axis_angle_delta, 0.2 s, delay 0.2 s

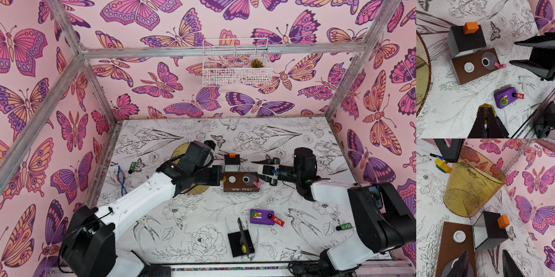R 339 -101 150, 38 89 -26, 82 -19 55, 37. L 288 29 186, 36 -60 -72, -36 -80 48, 3. Camera -117 66 887, 64 0 -77, -2 -100 -2

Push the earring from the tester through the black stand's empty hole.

right position: -2.4 4.5 4.9; rotation: 0.80 0.03 -0.60 17.0; gripper: 3.8
left position: -0.9 3.0 4.0; rotation: -0.72 0.54 -0.44 16.5; gripper: 0.0
